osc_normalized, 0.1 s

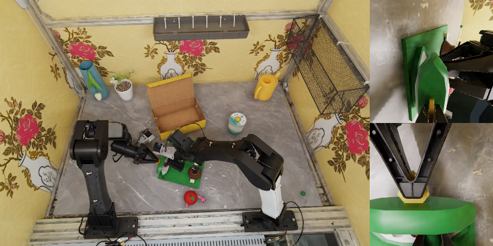R 259 81 30, 13 52 -85, 96 -28 -2, 16. L 262 143 44, -27 -90 -34, -10 -33 94, 4. Camera -122 11 919, 55 0 -84, -3 -100 -2

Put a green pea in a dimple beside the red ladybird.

[0.003, 0.000, 0.000, 0.000, 0.000, 0.000, 0.75, 0.000, 0.000, 0.000, 0.000, 0.000, 0.000, 1.00]
